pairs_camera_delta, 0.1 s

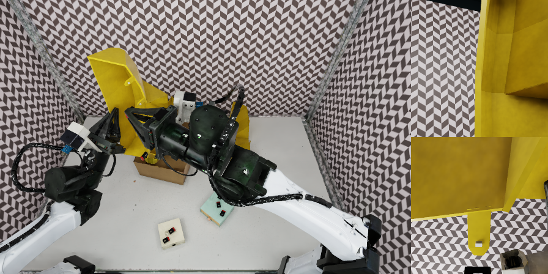R -146 -43 474, -85 -45 26, -7 60 80, 13. L -222 -60 576, 39 -92 -7, 89 39 -23, 3. Camera 870, 0 -64 -77

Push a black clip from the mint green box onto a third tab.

R: position x=+0 y=-1 z=+4 rotation rx=-0.1 ry=+0.1 rz=-0.5 grip=-13 | L: position x=+0 y=+0 z=+0 rotation rx=+0.0 ry=+0.0 rz=+0.0 grip=-3
